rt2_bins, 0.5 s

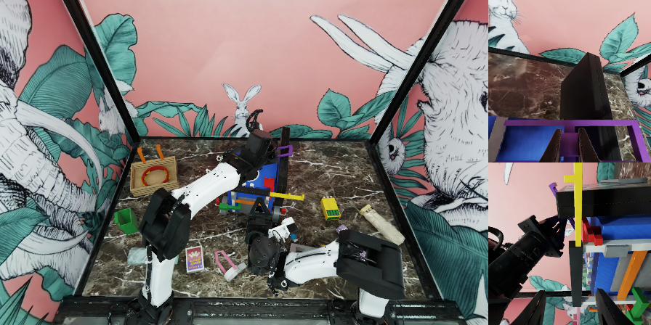R 267 7 200, 100 -4 1, 1 5 -100, 49. L 477 -32 224, 77 -38 -51, -13 -88 45, 16. Camera -122 55 888, 63 0 -77, 0 -100 1

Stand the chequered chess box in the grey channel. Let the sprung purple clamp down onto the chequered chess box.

0 128 127 128 128 128 127 121 128 128 128 128 128 128 229
